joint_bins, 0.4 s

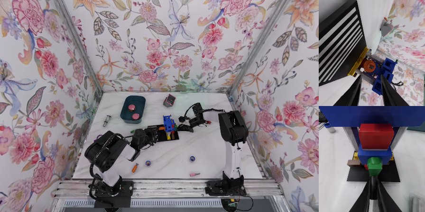R joints 13 125 76 -33 -54 -81, 360 -79 32, -10 81 -58, 99 13 0, 16. L joints -32 98 20 59 11 -109, 315 74 81, 70 -64 -33, 48 7 88, 43. Camera -124 71 882, 63 -1 -77, 0 -100 1

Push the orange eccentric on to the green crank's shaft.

128 127 128 126 129 127 112 128 128 128 128 128 128 116
